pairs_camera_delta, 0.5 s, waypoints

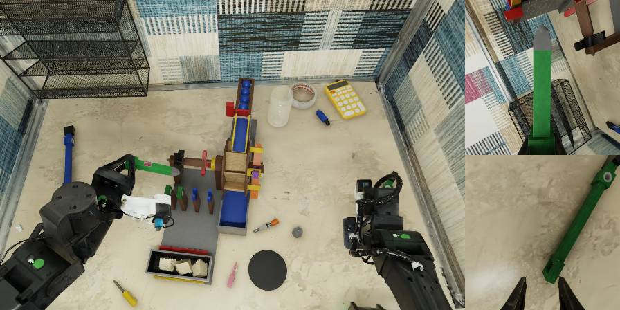R 309 178 763, 21 11 97, 98 -4 -20, 33. L -208 17 632, 17 -66 73, -40 63 66, 20. Camera 827, -1 -49 -87

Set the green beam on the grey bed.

R: position x=+37 y=-29 z=+17 rotation rx=+8.9 ry=+4.1 rz=+19.6 | L: grip=-20
